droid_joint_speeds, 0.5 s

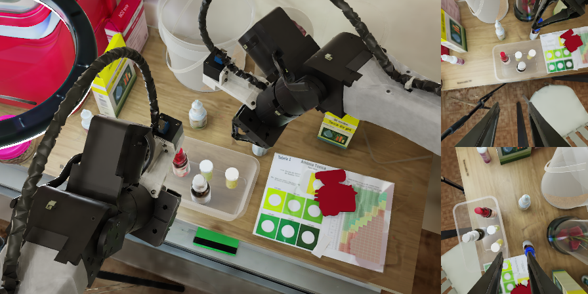R joints 35 122 107 -49 -9 -11, 409 5 117, 25 37 -89, 75 -66 -6, 38. L joints -26 78 62 -45 4 9, 295 152 157, 41 -27 -87, -59 -81 -2, 45. Camera 40 107 777, 45 -8 -89, -17 -99 0

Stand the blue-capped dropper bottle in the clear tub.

[-0.48, -0.36, -0.22, -0.16, 0.10, -0.28, 0.57, -0.15, 1.10, 1.18, -0.36, 0.23, 0.64, 0.51]
